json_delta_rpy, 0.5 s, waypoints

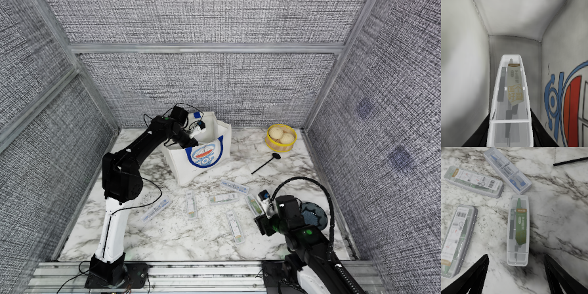R 192 -231 60, 52 28 -80, 46 -89 -1, 74. L 507 67 117, 26 -40 -88, -79 -61 4, 40. Camera -58 -56 795, 64 0 -77, -1 -100 0

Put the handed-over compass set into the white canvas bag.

{"right": {"position": {"x": 4.9, "y": -2.3, "z": -6.2}, "rotation": {"roll": 0.2, "pitch": -1.5, "yaw": -1.5}}, "left": {"position": {"x": 3.3, "y": 0.3, "z": -12.7}, "rotation": {"roll": 0.0, "pitch": 0.7, "yaw": 2.0}, "grip": 0.00}}
